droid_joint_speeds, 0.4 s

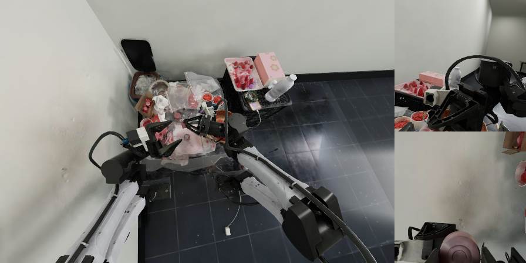R joints 19 73 30 39 -53 86, 274 8 231, 30 95 -4, 0 -4 -100, 37. L joints -8 58 14 69 57 -27, 227 54 284, 37 -90 24, -93 -36 9, 74. Camera 112 2 654, 28 -8 -96, -11 -99 5

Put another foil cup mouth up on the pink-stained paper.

[-0.01, -0.04, -0.02, 0.17, -0.10, 0.34, 0.65, 0.00, -0.03, 0.00, -0.06, -0.02, 0.02, 0.19]
